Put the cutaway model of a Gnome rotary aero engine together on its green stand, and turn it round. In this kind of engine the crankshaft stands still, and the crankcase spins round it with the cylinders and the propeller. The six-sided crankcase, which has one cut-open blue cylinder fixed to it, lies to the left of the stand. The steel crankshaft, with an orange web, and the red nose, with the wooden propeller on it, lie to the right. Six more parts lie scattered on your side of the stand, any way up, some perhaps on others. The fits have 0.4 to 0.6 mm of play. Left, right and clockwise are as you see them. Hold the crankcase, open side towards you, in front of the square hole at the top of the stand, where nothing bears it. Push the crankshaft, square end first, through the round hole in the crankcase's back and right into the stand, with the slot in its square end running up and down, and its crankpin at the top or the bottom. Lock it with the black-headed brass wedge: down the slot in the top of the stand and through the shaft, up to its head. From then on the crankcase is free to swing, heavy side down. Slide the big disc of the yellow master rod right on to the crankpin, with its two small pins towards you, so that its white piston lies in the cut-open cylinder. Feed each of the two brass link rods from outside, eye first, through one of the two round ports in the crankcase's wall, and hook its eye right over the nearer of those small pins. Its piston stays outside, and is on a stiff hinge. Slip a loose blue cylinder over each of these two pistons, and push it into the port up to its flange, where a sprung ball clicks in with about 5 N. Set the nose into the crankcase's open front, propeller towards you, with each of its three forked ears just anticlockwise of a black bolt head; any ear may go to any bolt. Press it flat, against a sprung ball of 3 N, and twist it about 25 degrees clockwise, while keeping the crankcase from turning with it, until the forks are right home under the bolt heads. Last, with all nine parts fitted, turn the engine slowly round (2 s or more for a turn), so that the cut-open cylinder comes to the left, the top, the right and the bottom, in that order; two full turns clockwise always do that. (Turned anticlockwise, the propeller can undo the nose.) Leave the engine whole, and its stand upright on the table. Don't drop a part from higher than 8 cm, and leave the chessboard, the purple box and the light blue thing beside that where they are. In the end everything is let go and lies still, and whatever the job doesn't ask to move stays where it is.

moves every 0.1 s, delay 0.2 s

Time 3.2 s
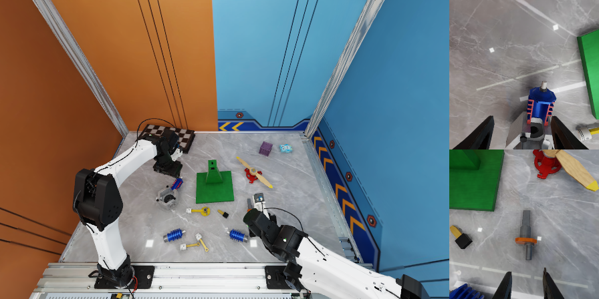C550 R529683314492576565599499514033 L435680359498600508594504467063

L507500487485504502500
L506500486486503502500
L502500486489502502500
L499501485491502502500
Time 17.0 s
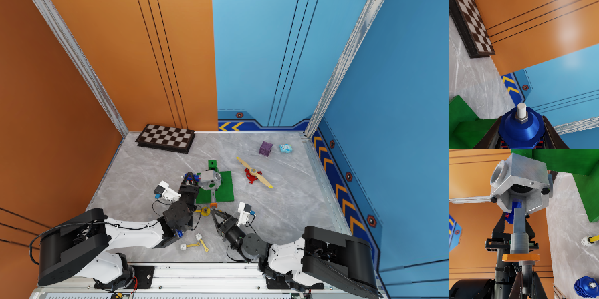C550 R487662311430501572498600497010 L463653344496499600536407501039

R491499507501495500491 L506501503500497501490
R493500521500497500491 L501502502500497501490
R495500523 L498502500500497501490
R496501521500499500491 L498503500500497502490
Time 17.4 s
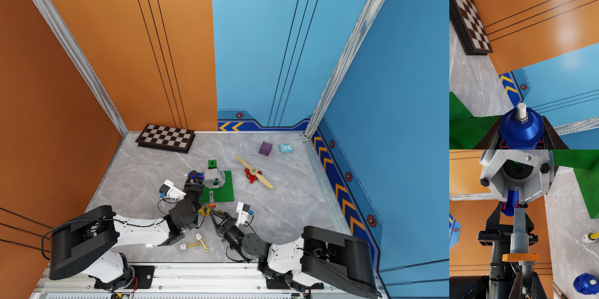C550 R485662310429501570498600497010 L466652345494499600536407501039

R496503516 L498503500
R496503516500498500491 L498503500
R498501516 L499502501
R496500512500499500491
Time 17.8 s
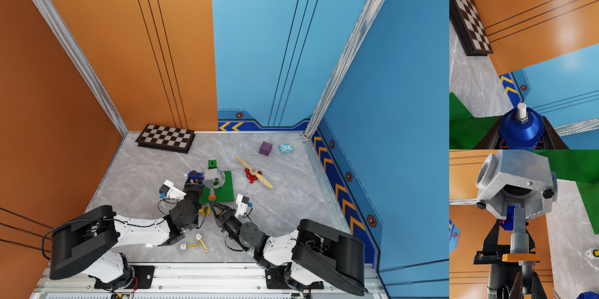C550 R485663320430501572498600496010 L465652345493499600536407501039

R497498509
R497499508
R499503509500500500491
R499505509
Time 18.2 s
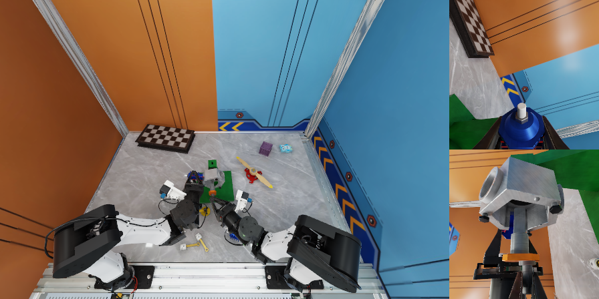C550 R485662324431501572498600497010 L465653345492498600537407502039

R499504510
R499500507
R498497505
R497498502
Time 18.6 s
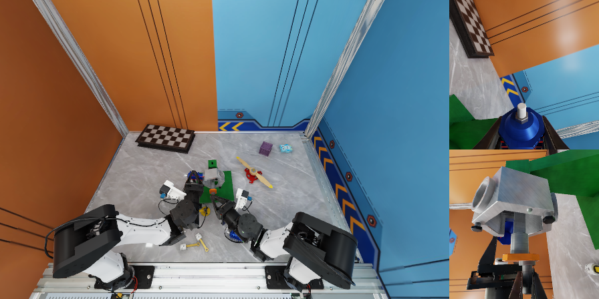C550 R485663326432502573499600496010 L465653345491498600537407502039

R498498501
R498499501
R499499501
R499499501
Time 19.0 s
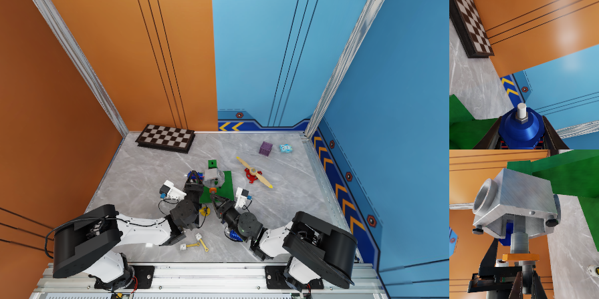C550 R485663327431502573499600496010 L465653345491498600537407502039

R499498501
R499497501
R500497501
hold
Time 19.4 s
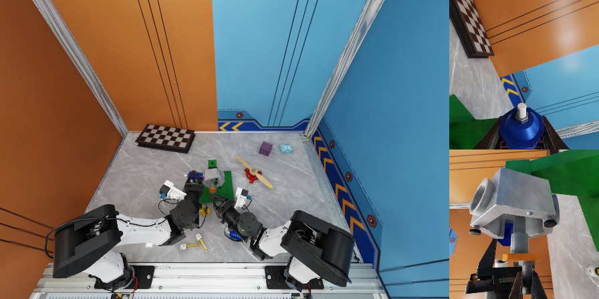C550 R485663327431502572498600496010 L465653345491498600537407502039

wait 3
R501500502500501500491
R502499504500502500491
R502499505
R501500506
R501501504
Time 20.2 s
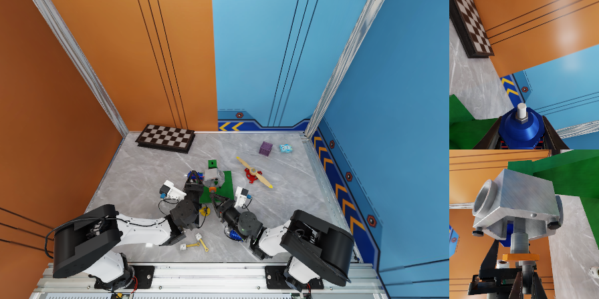C550 R485663328431501572498600497010 L465653345491498600537407502039

R500502502
R500503501
R500503501
R500503501
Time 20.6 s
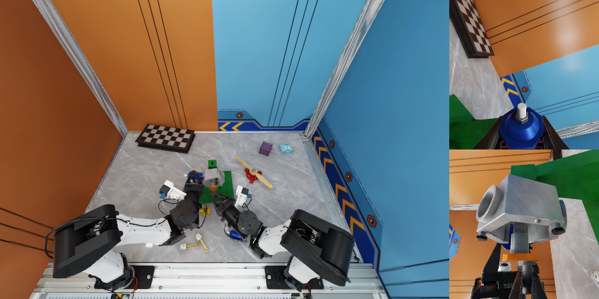C550 R485662329432500573497600497010 L465653345491498600537407502039

R500503501
R500502501
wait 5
R501502500
hold
hold
hold
hold
